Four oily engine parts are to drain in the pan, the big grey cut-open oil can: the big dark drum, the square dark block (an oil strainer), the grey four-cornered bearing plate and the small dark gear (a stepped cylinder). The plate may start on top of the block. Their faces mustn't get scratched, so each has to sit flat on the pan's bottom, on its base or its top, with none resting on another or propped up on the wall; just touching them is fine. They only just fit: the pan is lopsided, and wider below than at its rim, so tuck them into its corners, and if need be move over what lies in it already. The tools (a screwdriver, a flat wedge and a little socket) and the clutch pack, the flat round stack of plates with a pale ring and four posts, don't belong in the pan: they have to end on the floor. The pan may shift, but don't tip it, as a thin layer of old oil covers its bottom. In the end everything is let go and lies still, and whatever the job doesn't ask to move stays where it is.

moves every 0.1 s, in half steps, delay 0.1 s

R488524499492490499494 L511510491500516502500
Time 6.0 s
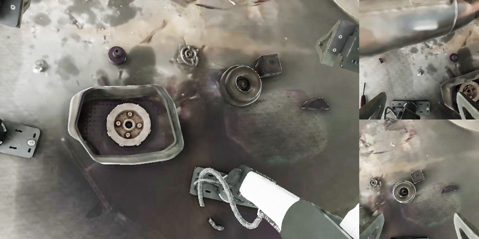C575 R600603299512589545597499477094 L455602310508589544598502478094

R474548501486482500494 L520520480498530504500
R462570500478474498489 L529528473499542506493
R460574500477468496492 L531526470501546506493
R470554501483474494500 L528518477500540502500
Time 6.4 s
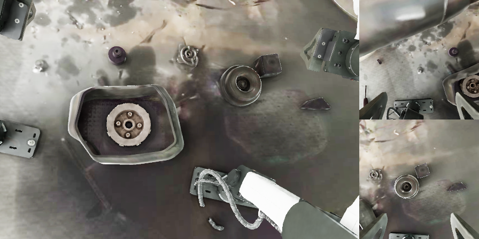C575 R594613299505593536599499488082 L458607307510591541593506464088

R474556503483472494492 L528516479500540502500
R472560503483470492492 L530518477500542502500
R474558503483474494500 L530518477500540502500
R472564503479472494493 L529520475500542502492
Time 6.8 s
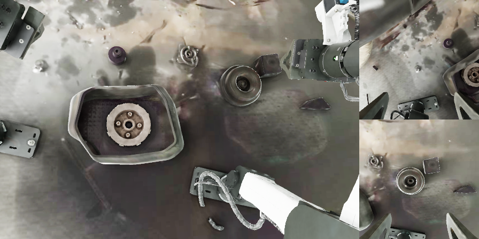C575 R588623299501596527600498503074 L461610304515592537585507448088

R472568503479472494493 L531520474500542502492
R474562503481474494500 L528518477500538502500
R472566499479472494492 L530518477500540502500
R472568501477470494492 L529520475500542500500
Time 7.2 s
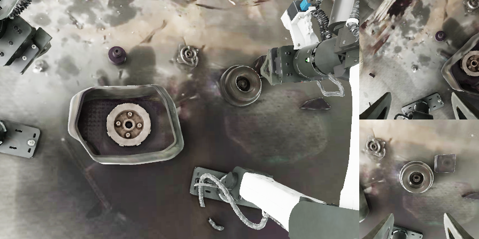C575 R583633299499598518599498517064 L465613301518592534575509434081

R474562499479474494495 L527518475500540500500
R473568497477472494492 L529518473500542500493
R473572497477470494492 L531518472500544500493
R477560496479474494500 L527518475500540500500
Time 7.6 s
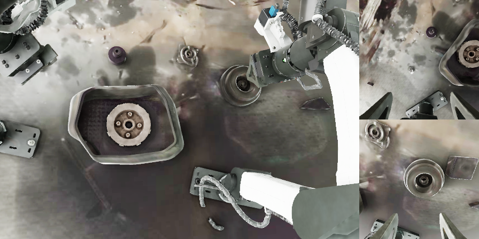C575 R578643299498600507595500531053 L468617297522593529561510421074

R481564496483480496500 L531520472498544502495
R483562496487486495500 L535522468498548502500
R489560493491492495500 L538528464498554502494
R493554495494494497500 L540534461496556504500
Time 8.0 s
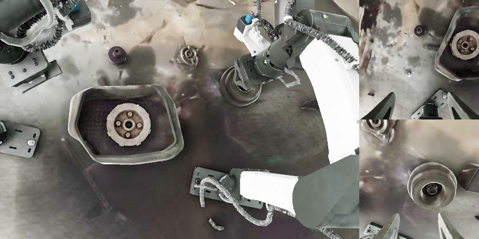C575 R574653300499600501592501539052 L472621293525594523543511410068

R500532496 L540534461496558504494
R502516498 L542534461496560504500
R502508496 L542534461496560504494
R501506492494498497500 L542534461494560505500
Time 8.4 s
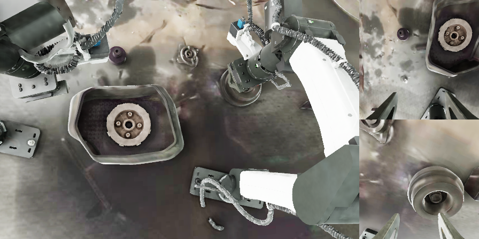C575 R574656301499600502592500540052 L478626287526596514514510402061

R503506488492498497500 L542534461494560505495
R503506488492498497500 L542536459494560505500
R503506488492498497500 L540536457494560505494
R503506488492498497500 L540536457494560505495
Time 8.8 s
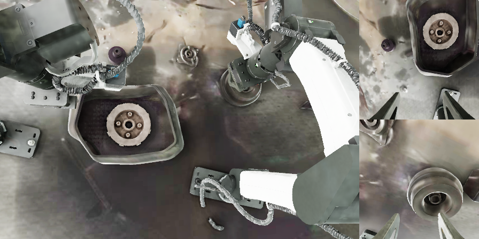C575 R574656301499600502592500540052 L484632282524597505487509401054

R503506488492498497500 L538536458494558505494
R501506488492498497500 L537536456494560505500
R501504488494498499500 L535536456492560505494
R501502488 L535536456493560507500
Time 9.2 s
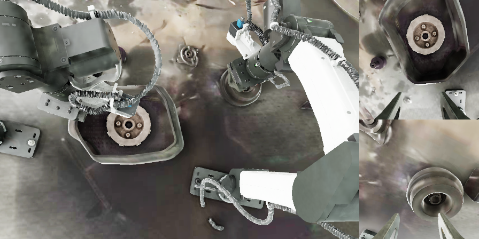C575 R574657301500600501592500540052 L488636278521598499464507407048

R501500488 L533538456493560507494
R501500488 L531538454493560507500
R501500488 L529536457490560505494
R501500488 L528536459490558505500
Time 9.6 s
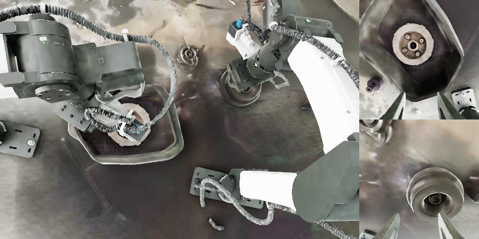C575 R574657301500600501592500540052 L493642273515599493440503420041

R501500488 L521524468492544503500
R501500488 L519522470492532501500
R501500490 L515520472492522499500
R501500490 L515522472492518501500
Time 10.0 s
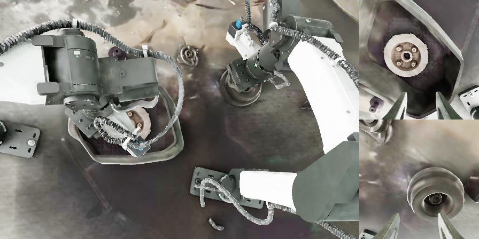C575 R574657300500600501591500541052 L497647270512599489427502431039

R501500492 L509524473492514503500
R501500492 L503522475492512503500
R501498492 L498524480492508505500
R501498492 L496524482492508505500
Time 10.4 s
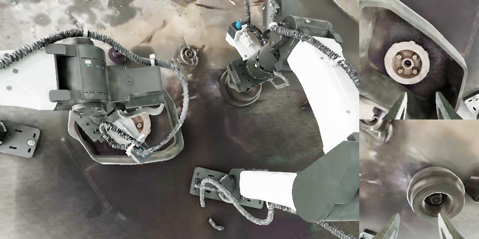C575 R574657300500600501591500541052 L499649269513599489425502433039

R501498492 L496526480492506505500
R501498492 L496528480492506505500
R501498492 L496522482492506505500
R501498494 L496518484492504505500
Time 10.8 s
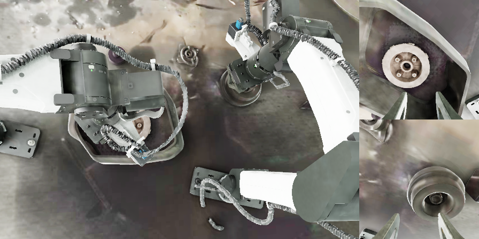C575 R574657300500600500591500541052 L499651268512599489425502434039

R502498496 L494512485492504505500
L492510485492504505500
L490512485492504505500
L488512483493504507500
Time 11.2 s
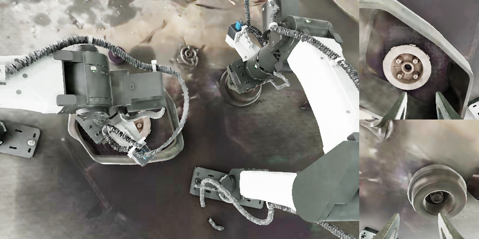C575 R574657299500600499591501541052 L500652268513599489425503434039

L488510483493504507500
L490508485493504507500
L490508485492504505500
L490508485492504505500
L488508485493504507500
L488508485493504507500
L488508485493504507500
L488508485493504507500
L490508485492504505500
L491508487492504505500
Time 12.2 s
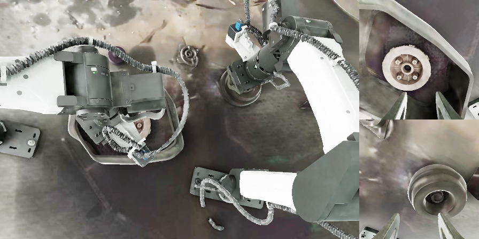C575 R574657299500600499591501541052 L500652267513598488424502435039

L493508491494502505500
L493506493496502504500
L493506495
L493504495
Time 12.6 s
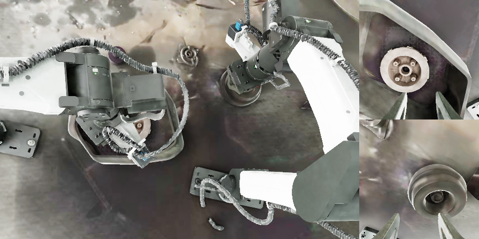C575 R574657299500600499591501541052 L500652267512598487424501435039

L493504495
L493504495
L493504495
L493504495
L493504495
L494502497
L494502499
L496502498
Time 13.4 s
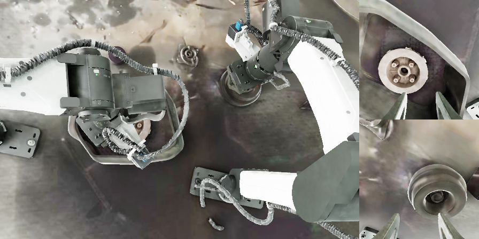C575 R574657299500600499591501541052 L500653266511598486424500435039

L496502500
L496502500
L496500500
L496500500
L496500500
L496500500
L494500501
L496500500
L495522492500494500500
L496546486500488500500
L499560488500488500500
L514554496499488494500
L525542505501490490500
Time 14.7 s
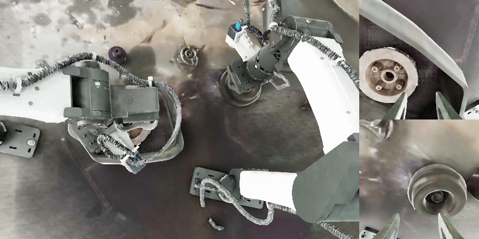C575 R574657299500600499591501541052 L495662264506599485425495435039

L527526505501492490500
L525520505501492490500
L521518506501492492500
L515522504501492494500
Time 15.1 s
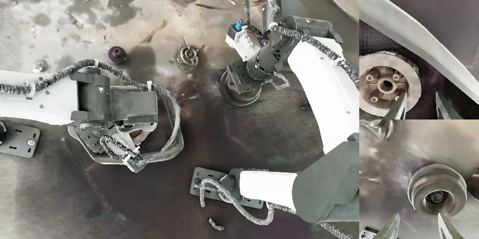C575 R574657299500600499591501541052 L497667264509599485425497434039

L515520504502492496500
L515514504501492494500
L517512504501494494500
L515512504501494494500
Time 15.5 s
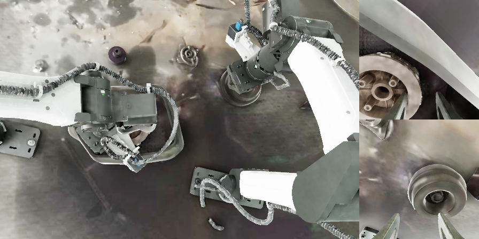C575 R574657299500600499591501541052 L497670264509599485425497434039

L515516504502494496500
L513514505502494496500
L513508505502494496500
L511506505502494496500
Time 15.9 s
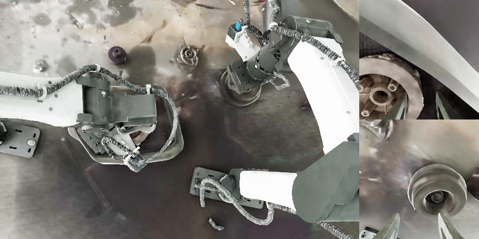C575 R574657299500600499591501541052 L497671264509599485425497434039

L511506505502494496500
L511506505502494496500
L511506505502494496500
L511506505502494496500
L511506505502494496500
L511506505502494496500
L511506505502494496500
L511506505502494496500
L511506505502494496500
L511506505502494496500
L511506505502494496500
L515506506502494496500
L517506506502494496500
L517506506502494496500
L517506506502494496500
L517506506502494496461
L517506506502494496461
L506506503500494500483
L502506504500494502484
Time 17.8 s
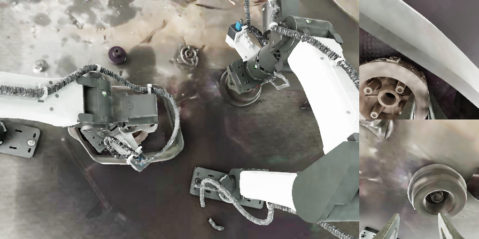C575 R574657299500600499591501541052 L500671264512598486425500434017

L502506504500494502484
L502478504
L502450504
L504412504
L506376503
L519348486501496492490
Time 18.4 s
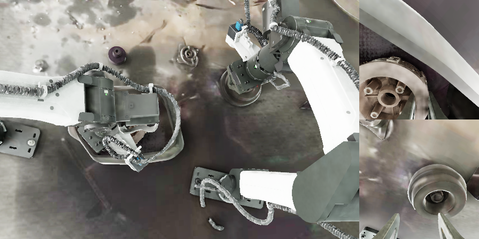C575 R574657299500600499591501541052 L497666264505599486426494433017

L518334466500498486490
L508358441501500488490
L496390428501498490490
L491416422501496492490
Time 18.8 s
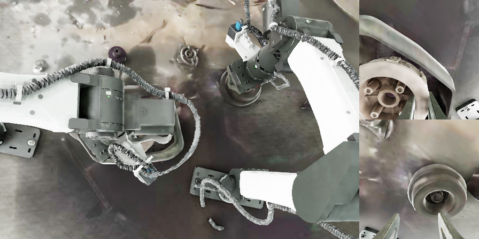C575 R574657299500600499591501541052 L501649255507599485423496436017

L495434450501492492490
L507432451503490488490
L516432446502490484490
L521432431504490481490
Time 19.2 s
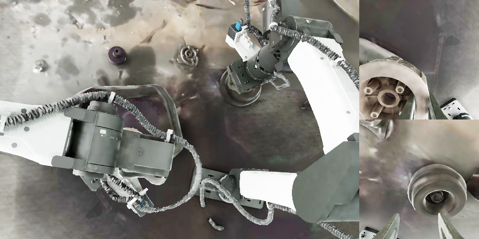C575 R574657299500600499591501541052 L497646244503599485423493437017

L520442445502492482490
L522452447504490483490
L524460445504488485490
L529458432504490483490
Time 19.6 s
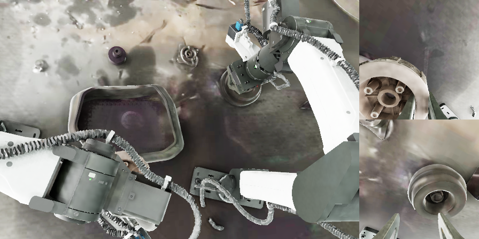C575 R574657299500600499591501541052 L496644231502599485421493439017

L528456447502492482490
L530478458502490480490
L532504464502488480490
L533512468502488480490
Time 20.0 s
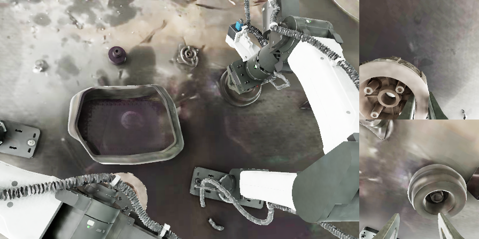C575 R574657299500600499591501541052 L495644223501599486421492439017

L534534476500490480490
L537540486500490480490
L540538494498492478490
L544516493497492476490
